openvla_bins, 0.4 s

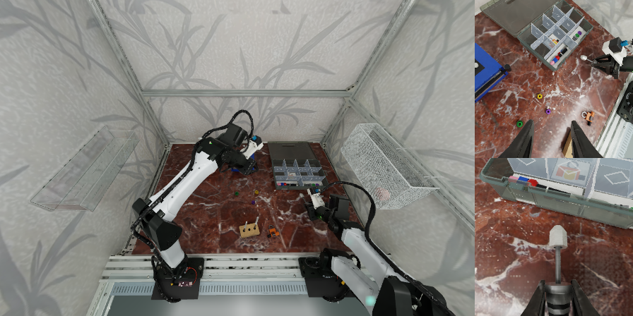R 357 237 768, -18 -6 98, 96 -22 16, 23. L 67 39 636, 62 29 73, 59 44 -68, 36. Camera 798, -1 -63 -77

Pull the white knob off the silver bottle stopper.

96 94 113 170 96 77 0 128 128 128 128 128 128 102
